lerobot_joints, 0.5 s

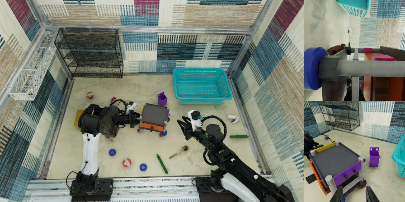R joints 27 44 15 18 -11 3, 263 -136 196, 77 60 -19, 60 -80 -9, 31. L joints -15 129 45 81 71 -86, 345 48 76, 7 -100 -3, 2 -3 100, 6. Camera -168 33 982, 57 -3 -82, -2 -100 1
{"right_j1.pos": 27.1, "right_j2.pos": 43.5, "right_j3.pos": 15.4, "right_j4.pos": 18.1, "right_j5.pos": -10.9, "right_j6.pos": 2.9, "right_grip.pos": 33, "left_j1.pos": -15.0, "left_j2.pos": 129.4, "left_j3.pos": 44.8, "left_j4.pos": 80.6, "left_j5.pos": 71.3, "left_j6.pos": -86.4, "left_grip.pos": 6}

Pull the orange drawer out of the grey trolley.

{"right_j1.pos": 60.7, "right_j2.pos": 50.5, "right_j3.pos": 35.0, "right_j4.pos": -19.7, "right_j5.pos": 31.8, "right_j6.pos": 29.8, "right_grip.pos": 33, "left_j1.pos": -15.1, "left_j2.pos": 130.4, "left_j3.pos": 45.4, "left_j4.pos": 81.6, "left_j5.pos": 71.5, "left_j6.pos": -87.6, "left_grip.pos": 0}
